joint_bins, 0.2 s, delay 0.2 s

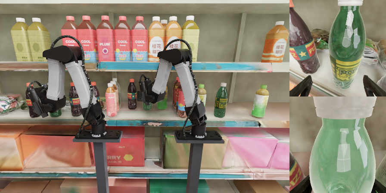R joints 49 112 38 58 49 12, 373 5 104, 99 -2 -17, -2 -100 0, 86. L joints 82 106 27 60 57 15, 189 564 99, 90 39 -17, 40 -92 1, 86. Camera -654 8 391, 96 1 -28, 1 -100 0

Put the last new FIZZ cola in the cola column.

128 128 128 128 128 128 236 127 140 151 121 121 125 236
